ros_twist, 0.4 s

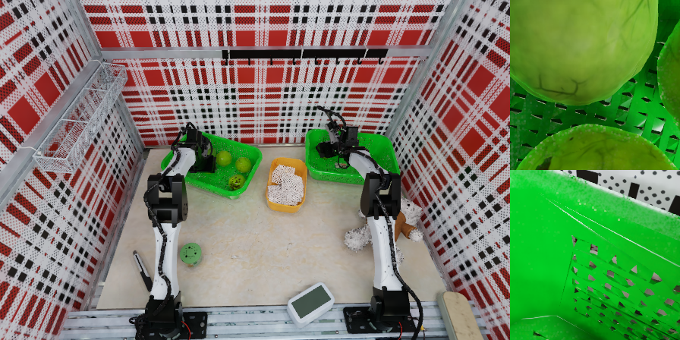R 696 -279 51, 78 24 -58, 29 -96 -1, 78. L 588 252 30, 43 -18 -88, -14 -98 13, 60. Camera -157 71 883, 65 -2 -76, -3 -100 0

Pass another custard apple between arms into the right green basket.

right_twist: {linear: {x: -0.070, y: 0.011, z: 0.090}, angular: {x: 0.06, y: -0.01, z: 0.28}}
right_gripper: {position: 0.079}
left_twist: {linear: {x: -0.035, y: -0.009, z: 0.079}, angular: {x: -0.17, y: 0.04, z: 0.02}}
left_gripper: {position: 0.020}
